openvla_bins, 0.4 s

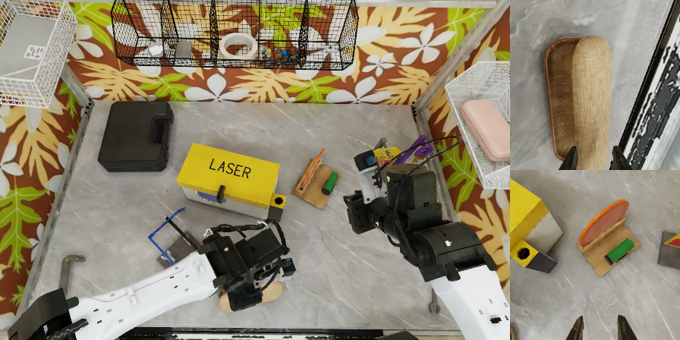R 210 61 647, -22 -18 96, 94 -29 16, 28. L -13 276 688, 19 57 80, 27 76 -60, 26. Camera 834, 1 -46 -89

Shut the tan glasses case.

128 128 128 128 128 128 77 128 128 128 128 128 128 68
